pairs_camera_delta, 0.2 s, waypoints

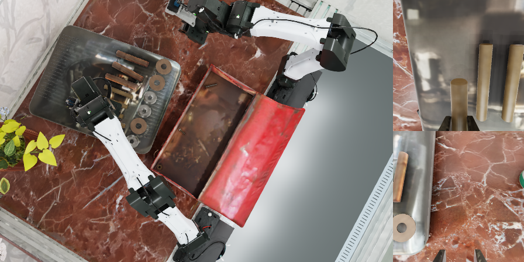R -39 -315 1138, -62 -14 77, 35 -93 12, 27. L -272 -36 1158, -15 6 99, 36 -92 11, 14. Camera 1292, 0 -11 -99

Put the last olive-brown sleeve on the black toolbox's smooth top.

R: position x=+0 y=-2 z=+0 rotation rx=+0.0 ry=+0.2 rz=+0.2 grip=-1 | L: position x=-22 y=-2 z=+3 rotation rx=+2.2 ry=-1.3 rz=+1.0 grip=-14
